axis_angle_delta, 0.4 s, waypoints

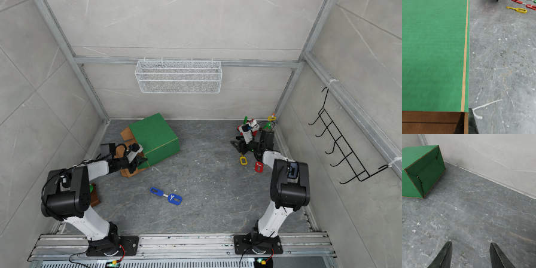R 460 -247 138, 64 67 -37, 69 -72 -10, 42. L 373 226 84, 47 -75 -47, -84 -54 2, 2. Camera -124 -42 876, 65 -2 -76, -1 -100 2

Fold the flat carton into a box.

right position: 2.0 -5.7 1.4; rotation: -0.13 0.20 -0.97 16.5; gripper: 4.3
left position: 2.5 2.7 0.1; rotation: 0.08 0.05 1.00 12.8; gripper: 0.0
